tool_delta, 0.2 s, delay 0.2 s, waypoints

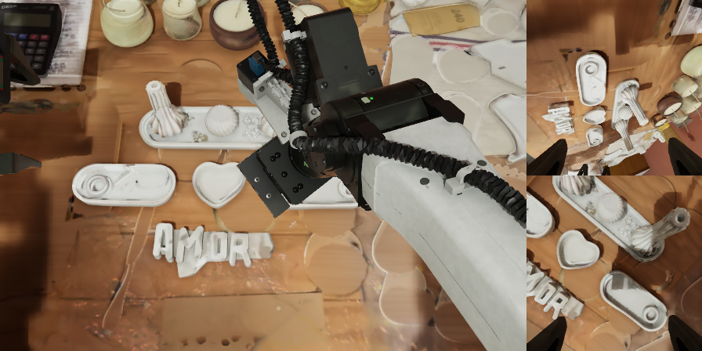R 32 499 282, -22 89 40, 78 -9 62, 91. L -259 446 298, 27 90 33, -8 -32 94, 91. Camera 625, 0 89 46, 100 0 0

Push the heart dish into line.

R476533452489495501501 L500499499500498500499
